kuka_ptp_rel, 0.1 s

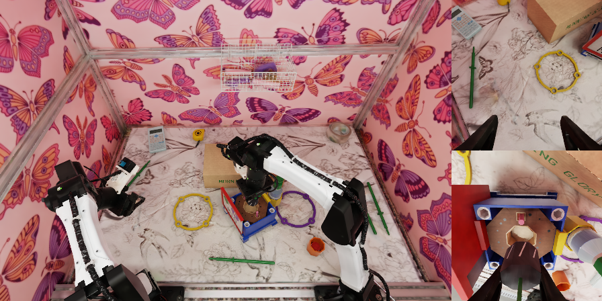R joints 45 118 115 -87 0 18, 275 -20 152, 0 0 -100, 47 -88 0, 40. L joints 35 68 68 -72 36 61, 247 353 220, 54 -34 -77, -54 -84 0, 68. Camera -128 62 880, 64 1 -77, 0 -100 -1

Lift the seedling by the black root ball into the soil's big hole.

R: PTP_REL {A1 0.06, A2 0.00, A3 -0.03, A4 0.02, A5 0.00, A6 0.04}
R: GRIP(38.7)
